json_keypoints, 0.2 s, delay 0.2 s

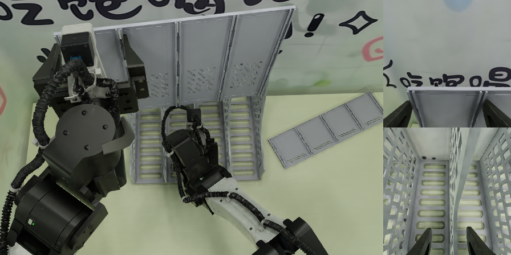R 397 -46 75, 69 -1 -73, -1 -100 1, 44. L 367 95 562, 99 11 -7, 11 -99 -2, 87. Camera 56 -22 1050, 36 -2 -93, -5 -100 0
{"right": {"points": [315.0, -45.0, 162.7, 397.6, -14.3, 75.1, 397.3, -78.4, 75.8]}, "left": {"points": [247.6, 82.4, 570.4, 372.3, 42.1, 561.6, 361.0, 148.3, 563.3]}}

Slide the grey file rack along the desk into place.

{"right": {"points": [316.1, -44.2, 163.1, 398.6, -35.5, 75.8, 398.5, -55.5, 76.0]}, "left": {"points": [247.6, 82.5, 570.4, 371.4, 50.4, 561.5, 361.8, 140.3, 563.0]}}
